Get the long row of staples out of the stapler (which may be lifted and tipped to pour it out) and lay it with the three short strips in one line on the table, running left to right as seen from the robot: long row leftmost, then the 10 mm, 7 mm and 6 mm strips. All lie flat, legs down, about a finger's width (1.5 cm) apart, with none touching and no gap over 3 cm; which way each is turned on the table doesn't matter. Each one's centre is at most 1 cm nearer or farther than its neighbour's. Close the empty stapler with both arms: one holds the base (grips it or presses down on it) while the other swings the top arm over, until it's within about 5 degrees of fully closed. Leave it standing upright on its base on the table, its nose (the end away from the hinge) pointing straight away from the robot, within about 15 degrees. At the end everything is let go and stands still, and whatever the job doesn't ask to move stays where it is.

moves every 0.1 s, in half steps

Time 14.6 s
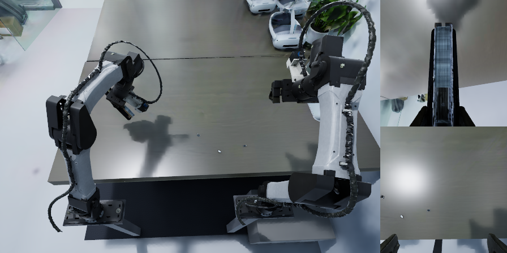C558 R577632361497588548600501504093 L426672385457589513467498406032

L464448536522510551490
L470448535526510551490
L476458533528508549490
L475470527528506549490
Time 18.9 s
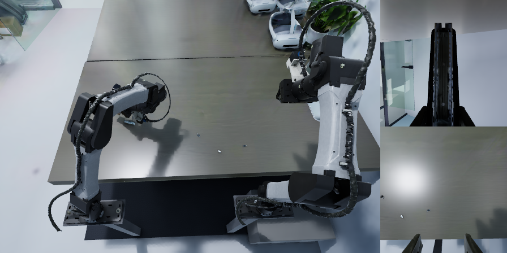C558 R577632361497588548600501504046 L422674389414537536461499408032

R500500500500500500460 L526462491480498449490
R500500500500500500473 L525488487474498447490
R500500500500500500491 L527514479465498446490
L531524477465498444490
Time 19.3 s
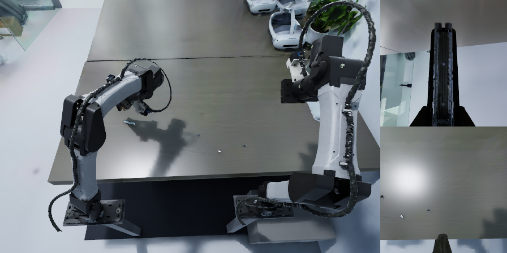C558 R577632361497588548600501504000 L426666389427561532462503408032

L545526470467494441490
L556524463469492441490
L562526459471488439490
L564534455471486439490
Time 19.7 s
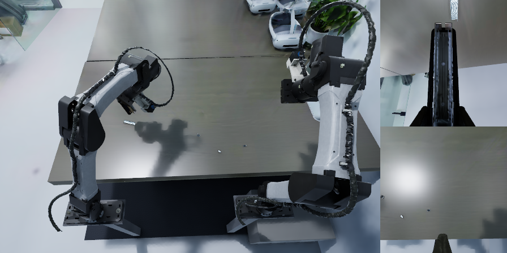C558 R577632361497588548600501504000 L433666386445580524464503407032

L566540455473478441490
L566540457475474441490
L568540463479466443490
L569544467479462445490
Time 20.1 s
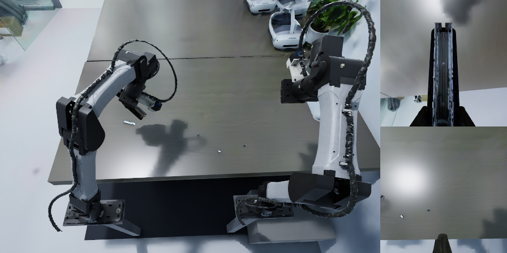C558 R577632361497588548600501504000 L441668381464592513475503403032

L569544475482458447490
L571544485486454449490
L570544493488450451490
L572544501490448452490
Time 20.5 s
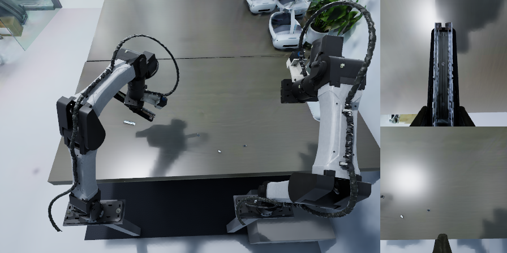C558 R577632361497588548600501504000 L448671378480598504494503400032

L573542511494448452490
L575540521498446452490
L575540527502444454490
L573540529502444456490
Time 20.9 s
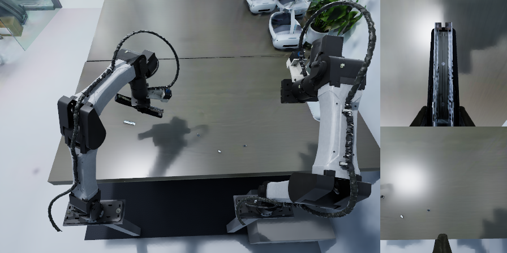C558 R577632361497588548600501504000 L454673379494600503515504401032

L571542529502444458490
L571538531504444458490
R500498502 L572534535508444458490
R502498504 L574528537510444459490
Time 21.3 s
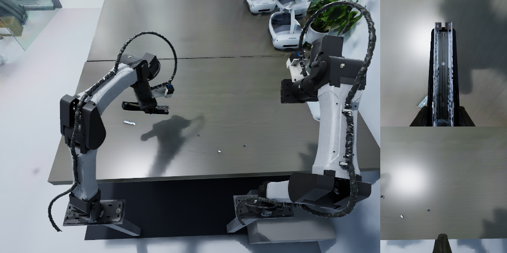C558 R577632361497588548600501504000 L460680382505600506544503410032

R489508515498500502500 L574518539514444459490
R475516523498500504500 L574508541518444459490
R456528536496500508500 L576502537522446461490
R442540543495502512500 L576496537524448463490
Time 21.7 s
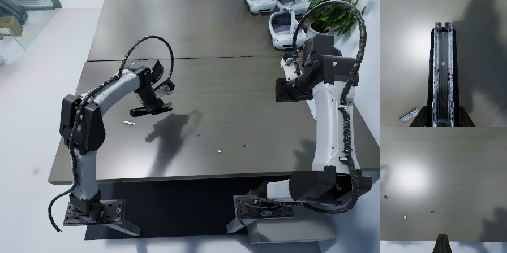C558 R572635364494589546600503506000 L465684384511598514566503425032

R456534536494504510500 L564490535521460467490
R456536536495506512500 L558488537521464469490
R450536536495506514500 L550492536521466473490
R436544541493506516500 L548496532521466475490
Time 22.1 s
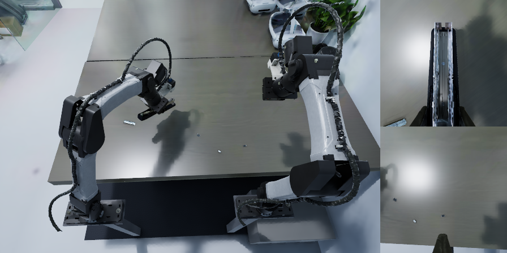C558 R565641369490590542599509506000 L470686387514596523579503439032

R450538534493506514500 L545492526517474477490
R450538534493506518500 L545490528519474477490
R444538535493504520500 L545490530521472477490
R430544537489500525500 L543496528523468477490
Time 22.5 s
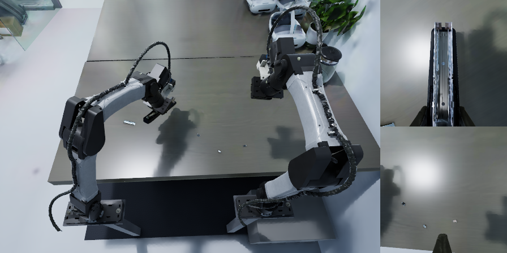C558 R557647374484591538599515504000 L472688388512595529586504450032

R437538531491500522500 L541494526519476479490
R437540531489500525500 L541492526521474479490
R435538531489500527500 L541490528523472479490
R424546536487498529500 L543496526525468479490
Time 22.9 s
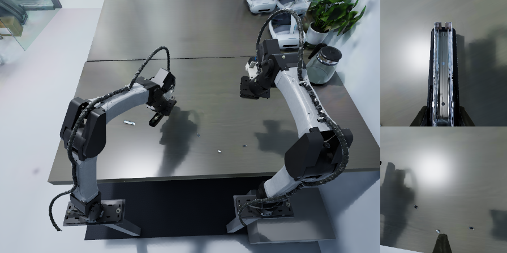C558 R550653379477591533597523503000 L474689388510593535592505460032

R439538527489498525500 L539492524521476479490
R437536527489498527500 L539488524521476479490
R433536529489496529500 L537488526523474481490
R421546534485494531500 L537492524523472481490
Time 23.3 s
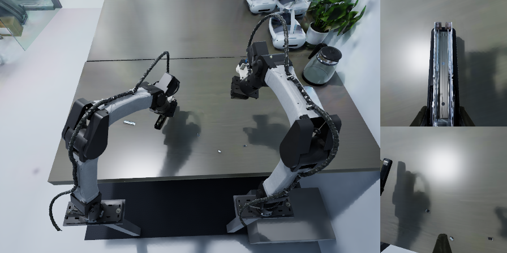C558 R540661384466590527594535503000 L476691389506591542596506474032

R437536525489496525500 L537492520519480483490
R437532527489496527500 L535492520519478483490
R433526531491494530500 L533494523519476483490
R424538538487492533500 L533500523519474485490
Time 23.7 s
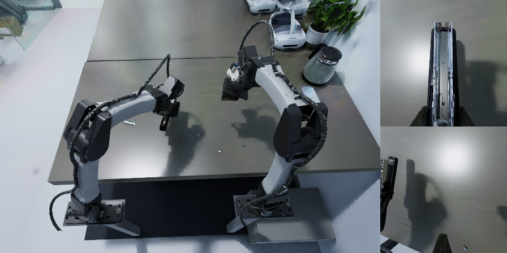C558 R533667387457588521590543502000 L478691389503588547598506483032

R418544540488490535500 L537510518519474485490
R416540542490490535500 L539522518517474487490
R418532542492490536500 L537532518518474489490
R416530544492490536500 L533544517514478489490
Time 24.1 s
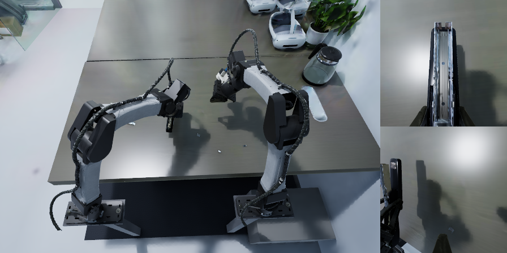C558 R523678393446583511584555501000 L481691389499585553600505495032

R418532542492490534500 L529548517512482489490
R418536540492490534500 L527548517512484489490
R437518527493492526500 L525538515510490490490
R437518527495492524500 L523544513508494492490
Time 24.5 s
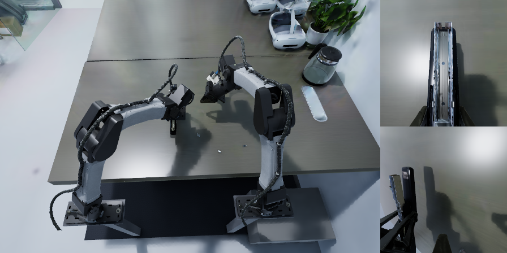C558 R512687399435576505576565500000 L483696390495583556600505503032

R433518531495492524500 L521546511506496492490
R426528537493492526500 L521552511506498492490
R439528525493492522500 L520546509504500492490
R447526518491494520500 L520542509504500492490
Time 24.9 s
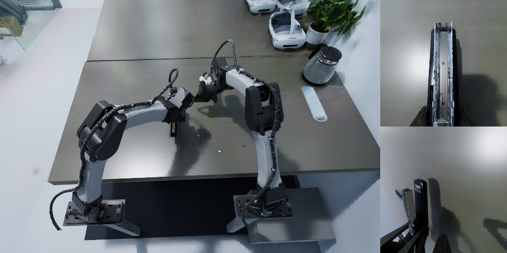C558 R504693404429570501570571501000 L483700389494583556600505504032

R453516518495494518500 L521532511506500492490
R451510522497494518500 L523530511506500490490
R455514516497494516500 L520532509506500492490
R460514510495496512500 L518532507504500492490
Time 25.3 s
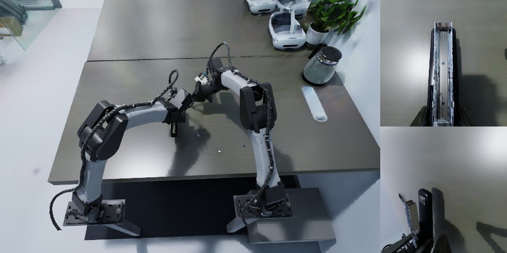C558 R500695408426567500567574502000 L483701390494582557600504504032

R466512508495496512500 L518530507504500492490
R470506507496496510500 L518530507504500492490
R472506507496496510500 L518528507504502492490
R478502503496496510500 L518528507504502494490
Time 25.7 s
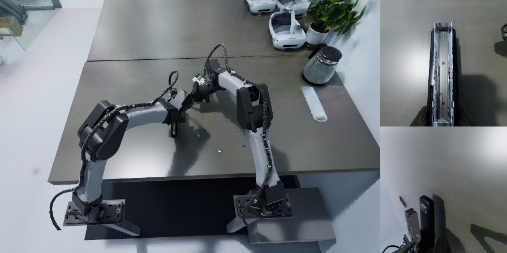C558 R496698409424565499565576501000 L483701390494582557600504504032

R482500501496496508500 L518532505502502494490
R486500497496496508500 L518536505504502494490
R486498497496496506500 L514536503502502494490
R488500495496496506500 L514526503504500494490
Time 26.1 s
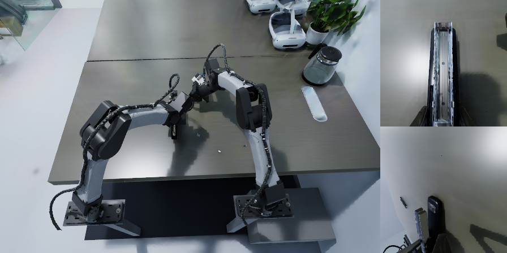C558 R496698410424565499565576501000 L483704389494582557600504504032

R488500495496498506500 L516516507504500492490
R490502492494498504500 L514516507504500494490
R494500494 L514516505502500494490
R496502498 L514516505502502494490
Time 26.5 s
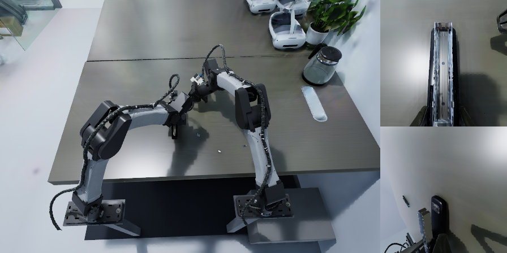C558 R494698409422563497563578501000 L484705390495582557600503504032

L512516505502502494490
L512514503
L508512500
L506512496
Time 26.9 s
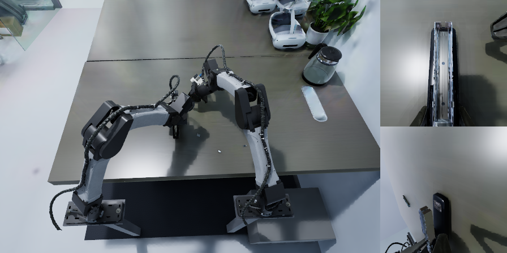C558 R494698409422563496563578500000 L485705391496580559600501505032

L502510494
L502508492
L500508492
L500508492
L500508492
L500508492
L500508492
L498508492
L498506494
L498506494
L498506494
L498506494
L498506494
L498506494
L500506494
L500504496
L500504496
L500504496
L500504496
L500504496
L500504496
L500504496
L500504496
L500504496
L500504496
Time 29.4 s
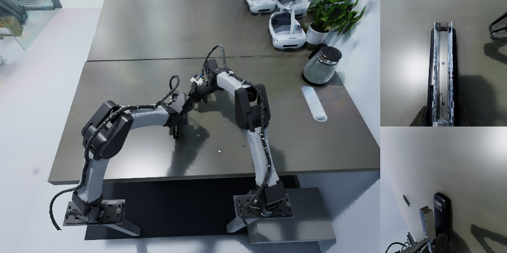C558 R494698409422563496563578500000 L485705391497580560600500504032

R490506500 L500502498500500500540
R480510503 L500500500500500500540
R472518501 L494494508504498502529
R500500500 L500500500500500500500
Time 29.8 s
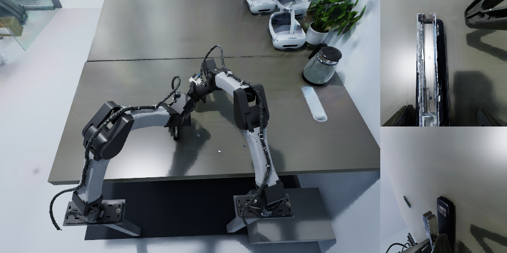C558 R492698409422562496562578501000 L488706389502582557600498500072

R500500500
R506498502
R504498502 L494500504
R504498502 L494500504
R506502500 L488486507502494502500
R506506498 L484472509504492504500
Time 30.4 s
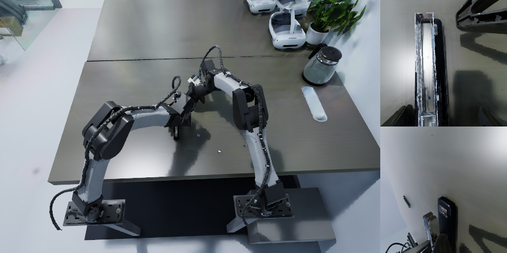C558 R491699409422562496562578501000 L488706389502582557600498499073

R498514496 L486464501514490505500
R490522496 L488458495526490505500
R486526495 L487458479540488504500
R486530495 L489456470552488502500
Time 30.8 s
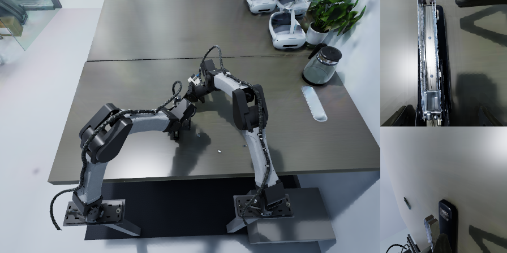C558 R490699410422562497562578502000 L488706383501580560600501498073

R488532491 L489458472556486499500
R489532488 L489458482556486499500
R494532490 L488458493552484498500
R498528492 L486462499544486498500
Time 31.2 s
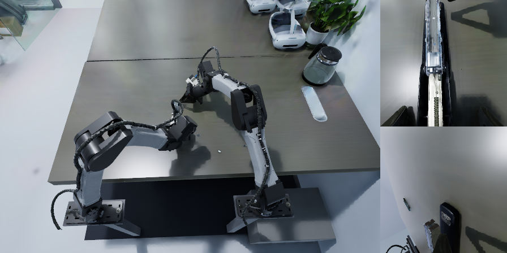C558 R489700409421562497562579502000 L488706377500569573600501499073

R500528492 L486464501538486498500
R500526492 L486464501532488499500
R500526490 L486466501530488499500
R500526490 L486468499528488499500
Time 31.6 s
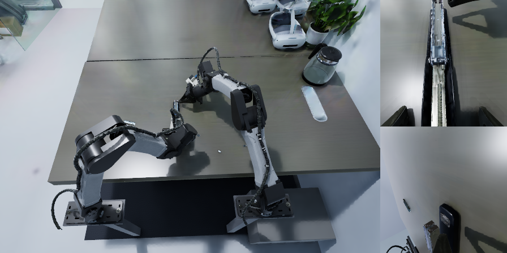C558 R488700409421562498562579502000 L487706374499560580600501501073

R500526490 L486470499526488499500
R500522492 L488470497526490499500
R500514496 L488470503522490499500
R500504498 L488470507518490499500
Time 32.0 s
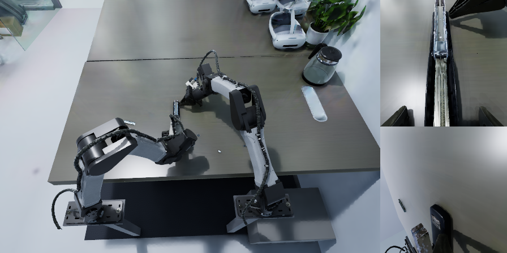C558 R488703408422563496563578500000 L486706372499555584600501501073

R502500500 L490470510514490497500
L490472510514490497500
R500496500 L490472510514492497500
R500494502 L490472510514492499500
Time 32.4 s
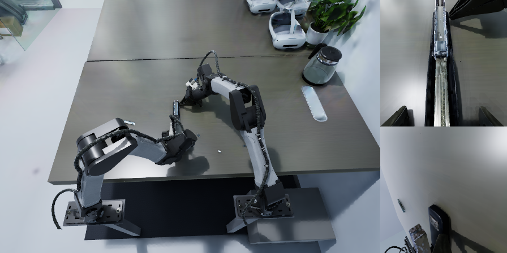C558 R488704408422563496563578500000 L486706372499555584600501501073

R500494500 L490474510512492499500
R500496500 L493474512510492500500
R500496500 L493474512510492500500
R500496500 L495476512510494498500
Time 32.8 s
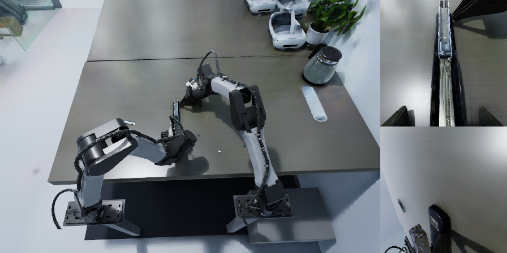C558 R488704408422563496563578500000 L485706372497553585600502503073

R500496500 L498476510508494496500
R500496500 L502478510508496494500
R500496500 L506480510506498494500
R500496500 L508482510506500494500
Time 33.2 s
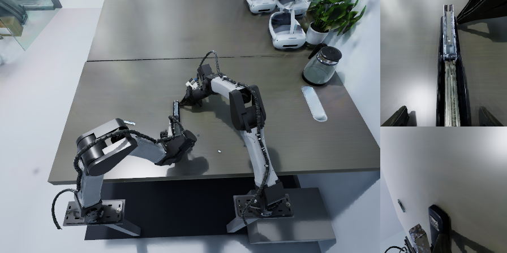C558 R488704408422563496563578500000 L484705372494552585600503505073

R500496500 L510484508504500494500
R500496500 L510488506504500494500
R500496500 L508492504
R500496500 L508494504
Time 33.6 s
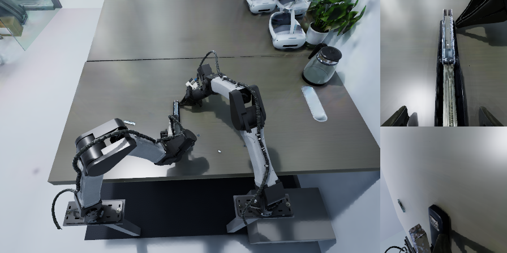C558 R488704408422563496563578500000 L485704372495551586600502505073

L506494504
R500496500 L504496504
L504498502
hold
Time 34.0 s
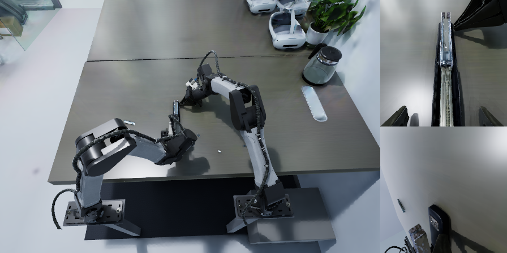C558 R488704408422563496563578500000 L485703373496550586600500505073

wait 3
R496494500
R492490500
R488494503
R486494503
R486498503
R486502505
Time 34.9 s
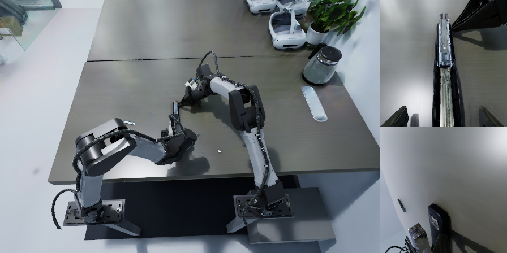C558 R487704407422563496563578500000 L486703373496550586600500505073

R486504507
R484508507
R488512507
R492516506
